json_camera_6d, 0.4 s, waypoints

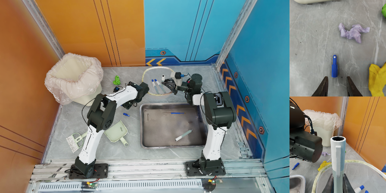R 115 -86 917, -95 -25 20, 31 -87 39, 14. L -143 37 1017, -54 17 82, 48 -74 47, 30. Camera 912, -2 -55 -84
{"right": {"position": [0.115, -0.086, 0.917], "rotation": [-0.078, -0.429, -0.900, 0.308, -0.869, 0.387], "gripper": 0.014}, "left": {"position": [-0.143, 0.037, 1.017], "rotation": [-0.684, -0.655, -0.320, 0.485, -0.736, 0.472], "gripper": 0.030}}

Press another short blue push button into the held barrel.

{"right": {"position": [0.115, -0.086, 0.917], "rotation": [-0.078, -0.429, -0.900, 0.308, -0.869, 0.388], "gripper": 0.000}, "left": {"position": [-0.148, 0.039, 1.019], "rotation": [-0.684, -0.657, -0.319, 0.484, -0.735, 0.476], "gripper": 0.025}}
